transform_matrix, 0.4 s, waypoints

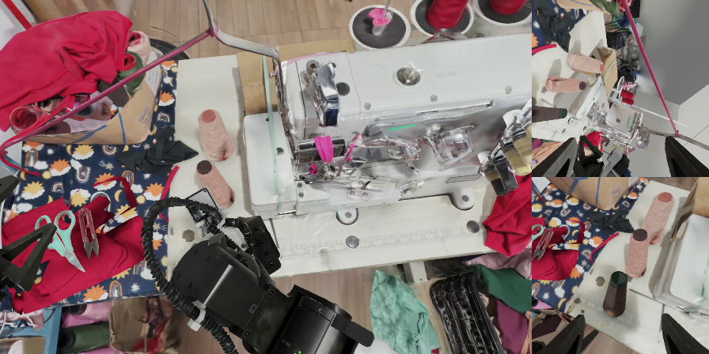R 246 111 163, 63 39 -67, 54 -84 1, 70. L 248 322 274, 84 -44 -32, 38 5 92, 80. Camera 133 36 649, 40 2 -92, 2 -100 -1
right matrix: 0.560 0.538 0.631 0.246 0.367 -0.843 0.393 0.111 0.743 0.011 -0.669 0.163; gripper: 0.070
left matrix: 0.388 0.383 0.839 0.248 0.897 0.055 -0.440 0.322 -0.214 0.922 -0.322 0.274; gripper: 0.080

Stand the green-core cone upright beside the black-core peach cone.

right matrix: 0.556 0.537 0.634 0.246 0.361 -0.843 0.398 0.111 0.748 0.008 -0.663 0.166
left matrix: 0.388 0.383 0.838 0.248 0.897 0.054 -0.439 0.322 -0.213 0.922 -0.323 0.274
